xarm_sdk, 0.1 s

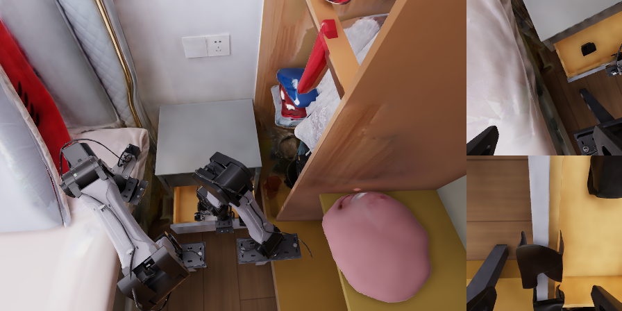R 150 -16 -145, 1 -5 -100, 100 0 2, 91. L 185 255 207, 33 0 -94, -40 -91 -14, 91. Camera -111 -44 903, 47 -2 -88, -8 -100 -2
right.set_servo_cartesian([149.7, -16.4, -145.2, 179.1, 2.6, 89.8])
right.set_gripper_position(838)
left.set_servo_cartesian([184.7, 255.5, 207.1, -171.5, -17.1, -26.3])
left.set_gripper_position(837)

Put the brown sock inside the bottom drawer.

right.set_servo_cartesian([144.2, -17.6, -145.4, 180.2, 1.0, 90.3])
right.set_gripper_position(850)
left.set_gripper_position(850)
